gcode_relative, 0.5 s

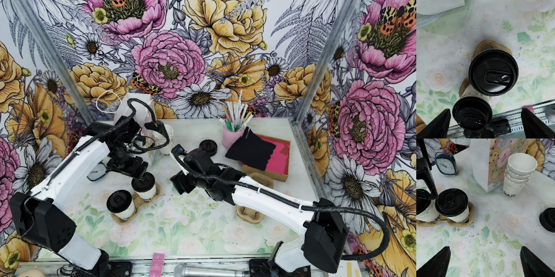R 274 27 228, 55 57 -61, 72 -69 0, 83. L 286 209 204, 9 -2 -100, -34 -94 -1, 83. Camera -135 -59 896, 64 -1 -77, -2 -100 0

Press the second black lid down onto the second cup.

T1 G91 G1 X-1.3 Y-20.9 Z2.4 A0.8 B-0.9 C-1.1 S83.9
T2 G91 G1 X3.5 Y-9.5 Z-19.4 A0.1 B0.3 C-1.1 S81.8
